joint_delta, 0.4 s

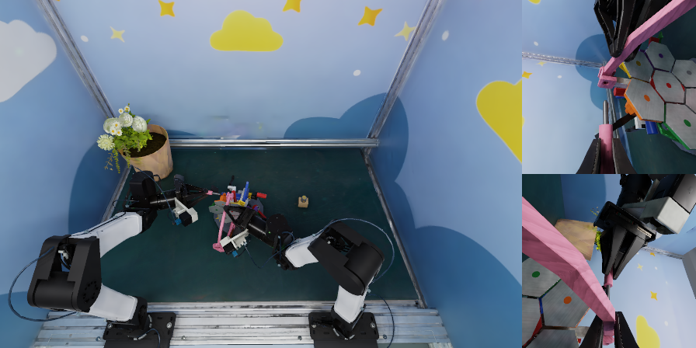R joints 46 101 33 73 -13 -103, 292 47 206, 52 85 9, -25 5 97, 8. L joints -4 87 44 21 65 97, 348 128 218, 33 -93 -15, -26 7 -96, 12. Camera -122 -54 889, 63 0 -77, 0 -100 0

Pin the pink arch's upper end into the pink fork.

R500500500500500500492 L486511499533511491488
